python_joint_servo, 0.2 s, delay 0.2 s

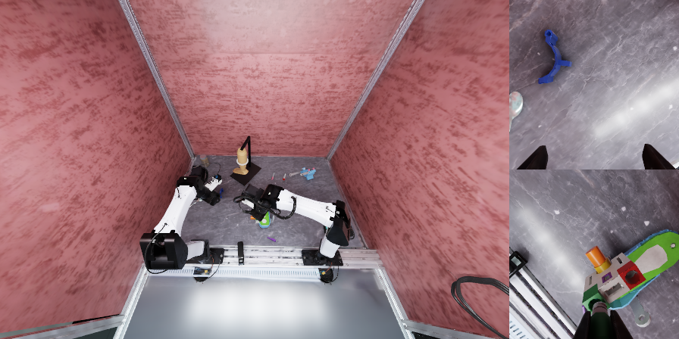R joints 64 102 92 -67 1 7, 171 33 159, 12 18 -98, 84 -54 1, 15. L joints 1 73 64 -66 11 31, 256 279 167, 26 -18 -95, -51 -86 2, 74. Camera -130 52 873, 64 0 -77, 1 -100 1
right.servo_j([1.115, 1.782, 1.602, -1.173, 0.021, 0.117])
right.gripper.move(0.015)
left.servo_j([0.018, 1.267, 1.115, -1.150, 0.191, 0.532])
left.gripper.move(0.074)

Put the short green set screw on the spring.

right.servo_j([1.119, 1.779, 1.542, -1.123, 0.016, 0.119])
right.gripper.move(0.000)
left.gripper.move(0.075)
